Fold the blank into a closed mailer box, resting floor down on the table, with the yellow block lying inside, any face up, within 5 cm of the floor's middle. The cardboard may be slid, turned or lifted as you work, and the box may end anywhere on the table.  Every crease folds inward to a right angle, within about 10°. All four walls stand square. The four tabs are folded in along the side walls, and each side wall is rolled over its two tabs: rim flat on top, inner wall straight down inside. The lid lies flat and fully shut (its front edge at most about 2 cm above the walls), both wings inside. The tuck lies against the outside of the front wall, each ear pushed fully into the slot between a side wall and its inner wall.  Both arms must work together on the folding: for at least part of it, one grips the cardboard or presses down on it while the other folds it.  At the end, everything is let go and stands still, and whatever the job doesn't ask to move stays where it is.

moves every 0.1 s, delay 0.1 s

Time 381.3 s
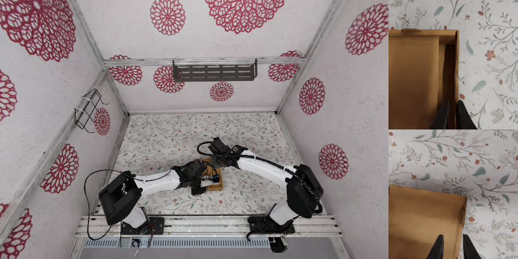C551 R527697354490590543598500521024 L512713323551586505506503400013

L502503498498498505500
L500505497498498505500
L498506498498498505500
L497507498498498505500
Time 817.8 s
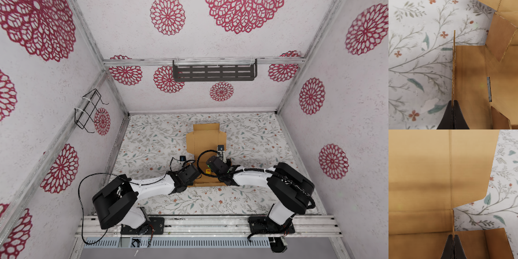C551 R532708364506561579600496496002 L483716343501581558600498500002

R502500499
R503500499
R502500499
R503500499
R503500499
R503500499
R503500499
R503500499
R502500499
R502500499
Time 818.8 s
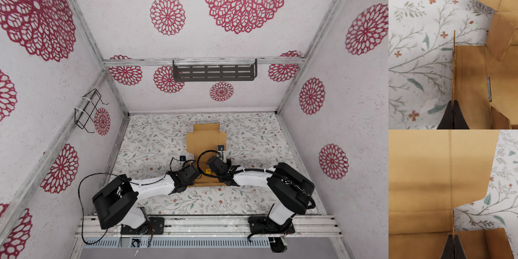C551 R532708364505560580600496496002 L483716343502581558600498500002

hold
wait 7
R501500499499500499524
R501500499499500499524 L501501500
R499498501496500501515
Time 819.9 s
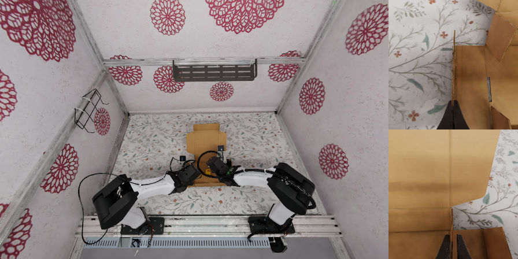C551 R533709363506561579600492498017 L483716343502581559600498500002

R495494504493501505500
R492491506491501507500
R490487509490502508500
R490487509489503509500
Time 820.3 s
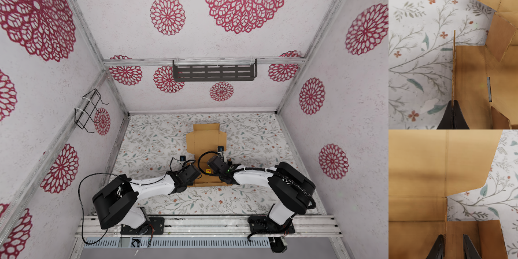C551 R535711361508569572599488501024 L483716343502581559600498500002

R491489507488503508500
R492491506487503508500
R493494505487503507500
R493497505485504506500
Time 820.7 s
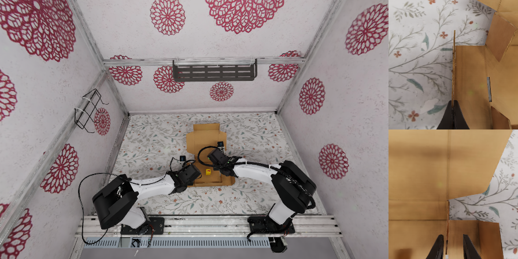C551 R534709362506578562600490502024 L483716343502581559600498500002

R493499505484504505500
R493500505484504505500
R493499504484504505500
R494499503484504505500
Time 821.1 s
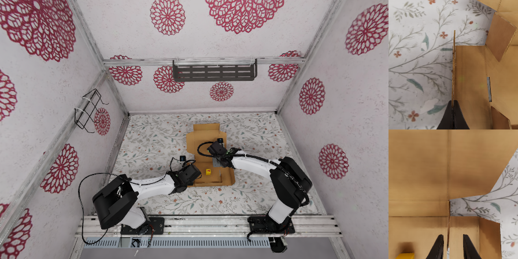C551 R534708362506587549600492503024 L483716343502581559600498500002

R493499504484504504500
R494499504484504504500
R494500504483504503500
R495500503488503503500
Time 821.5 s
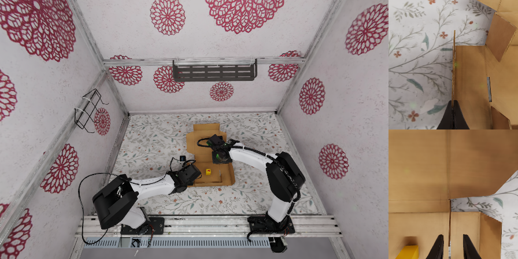C551 R533708362506594533600493502024 L483716343502581559600498500002

R495500503493503503500
R495500502497503503500
R494499506500503503500
R493498509501503504500
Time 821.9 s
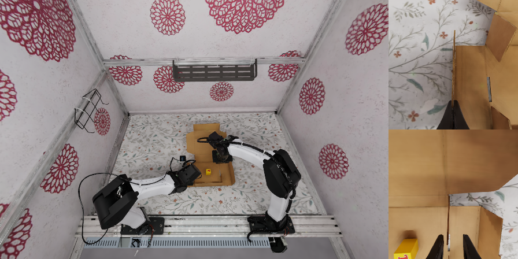C551 R534709361507597524600493503024 L483716343502581559600498500002

R492498510502503504500
R492497510502504504500
R493497511502504503500
R493497511502504504500
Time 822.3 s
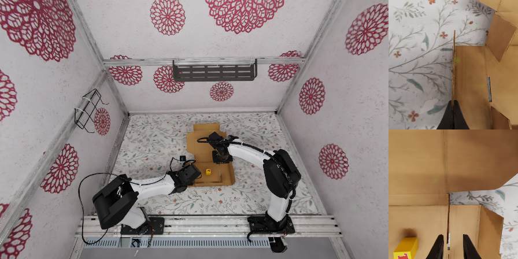C551 R534709360506597523600493503024 L483716343502581559600498500002

R492497511503504504500
R492497512503504504500
R492497512503504504500
R492497512503504504500
R492497512503504504500
R492497512503504504500
R493498512503503504500
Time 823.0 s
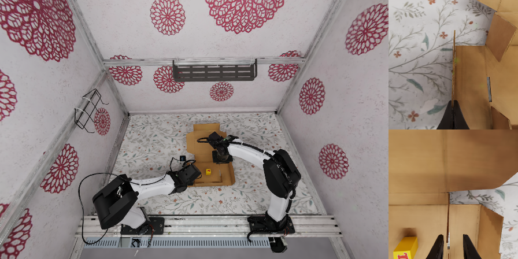C551 R534709360506597523600493503024 L483716343502581559600498500002

R494498510502503503500
R496499506502502502500
R497499504
R498499503
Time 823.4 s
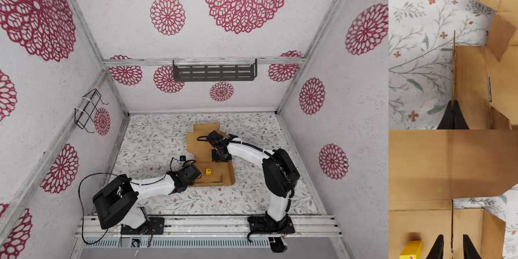C551 R533708362505597524600495502024 L483716343502581559600498500002

R498500503
R498500503
R498500502
R498500502
R498500502
R498500502
R498500502
R498500502
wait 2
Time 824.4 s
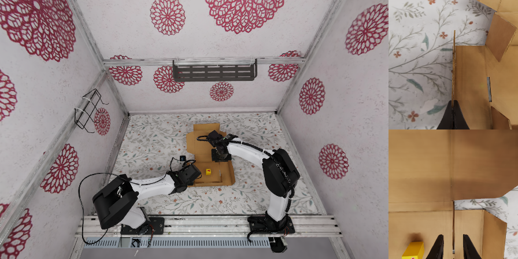C551 R532708363504597525600495501024 L483716343502581559600498500002

hold
R500500501500500500495 L500501500
R500500503500500500495 L501501500
R500500502500500500492
R500500502500500500492
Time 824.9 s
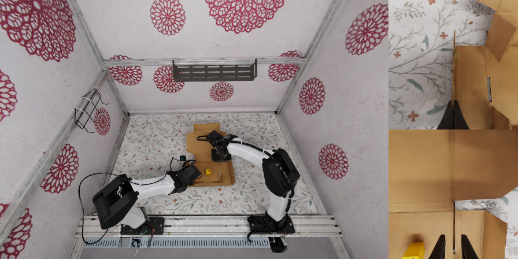C551 R532708363504597525600496500019 L483716343502581559600498500002

R500499502500500500492
R500499502500500500494
R500499502500500500495
R500499502500500500495
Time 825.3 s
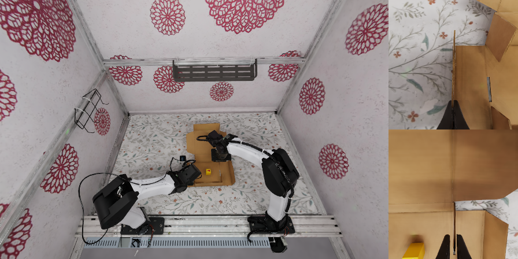C551 R532709363504597525600495500008 L483716343502581559600498500002

R500498502500500500495
R501499501
hold
hold
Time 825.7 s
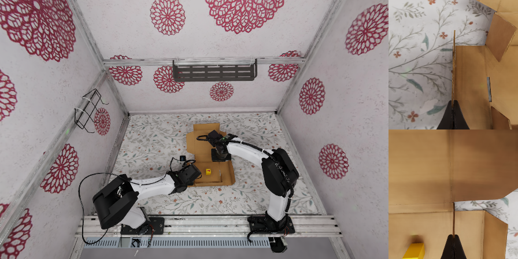C551 R532709363504597525600496500002 L483716343502581559600498500002

hold
R500499500502500500506
R500499499505500500500
R500500497509500500500
R501500495513500500500
R502501495515500500500
R502501495515500500500
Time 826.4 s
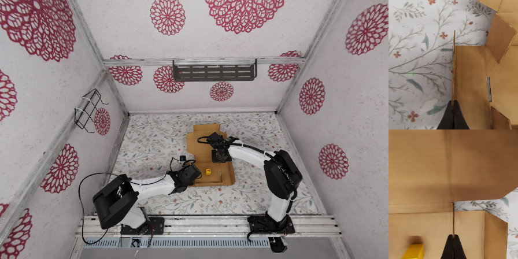C551 R532709363503595531600497500002 L483716343502581559600498500002

R501501495515500500500
R501501495515501499500
R501501495516501499500
R502501495516501499500
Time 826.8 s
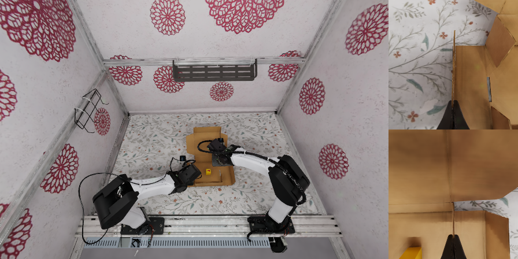C551 R532709361503590544600497499002 L483716343502581559600498500002

R502502495516500500500
R502502495515500500500
R502502496515500500500
R502502496515500499500
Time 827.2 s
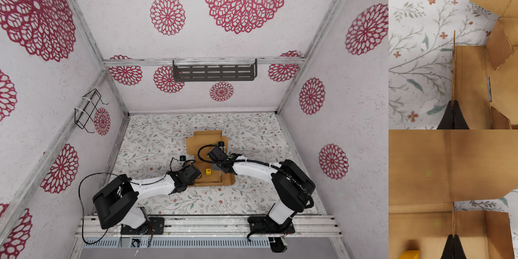C551 R532710359503583556600497498002 L483716343502581559600498500002

R502502496515500499500
R502502496516500499500
R502502495516500499500
R502503495516500499500
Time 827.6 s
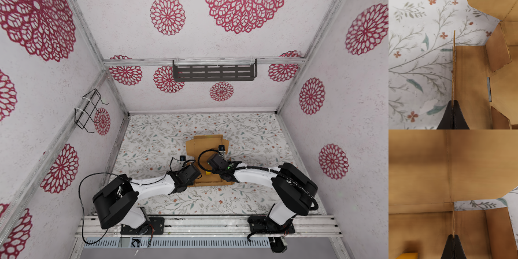C551 R532711358503574567600498498002 L483716343502581559600498500002

R503503495515500499500
R503502495515500499500
R503501496511499499500
R503500498507500499500
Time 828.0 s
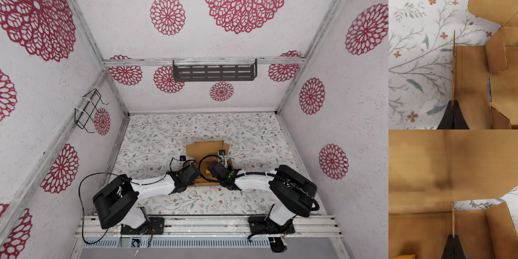C551 R532713357503565576600499497002 L483716343502581559600498500002

R502499499504500499500
R502499499504500499500
R502499499504500499500
R502499499503500499500
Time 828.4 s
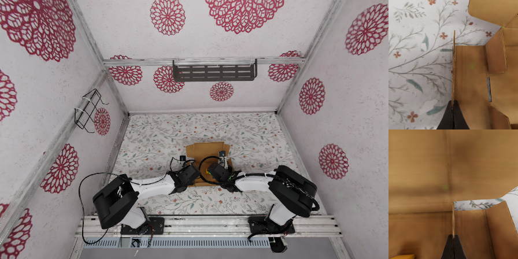C551 R533713356502563578600499498002 L483716343502581559600498500002

R502499499503500498500
R502499499503500498500
R502499499503500498500
R502499499503500499500
R502499499503500498500
R502499499503500498500
R502499499503500499500
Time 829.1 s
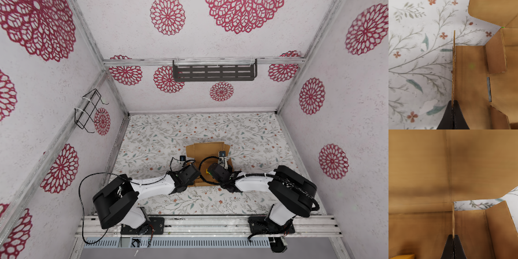C551 R533713356502563578600499498002 L483716343502581559600498500002

R502499499
R502499499
R502498499
R502498499
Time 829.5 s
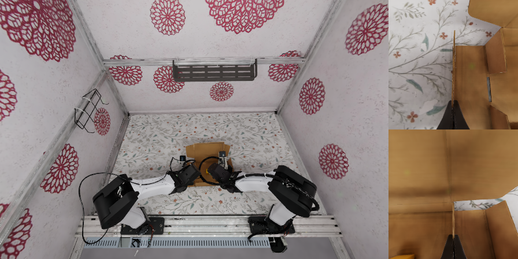C551 R533713356502562578600499498002 L483716343502581559600498500002

R502498499
R502498499
R502498499
R502498500
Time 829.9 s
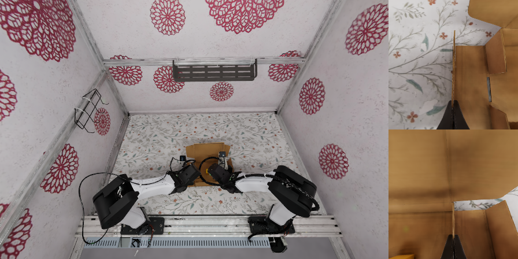C551 R533713356502561579600499498002 L483716343502581559600498500002

R502499500
R502499500
R501498500
R502498500500500499520
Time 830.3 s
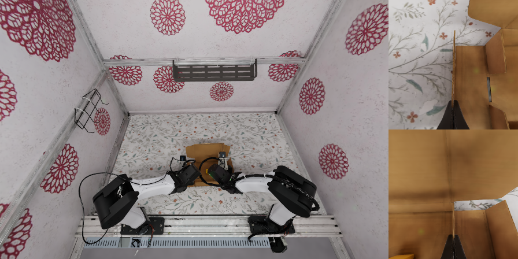C551 R533713356502561579600499498002 L483716343502581559600498500002

R502498500500500499520 L500501500500500500500
R501497500500500499513
R501497500
R500495496
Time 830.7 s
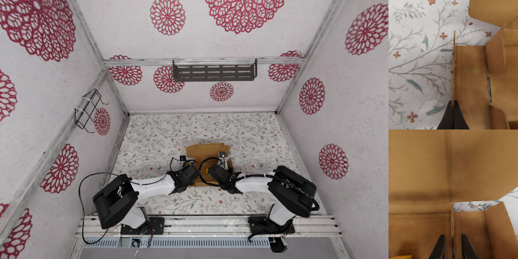C551 R533713356503560580600497498021 L483716343502581559600498500002

R500492492
R500490489
R501487488
R503488488
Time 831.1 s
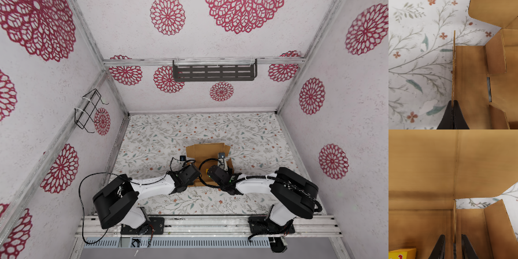C551 R532711354503560580600496500021 L483716343502581559600498500002

R504489488498502501500
R506491489497502502505
R508492489496502503505
R509493489496501503500
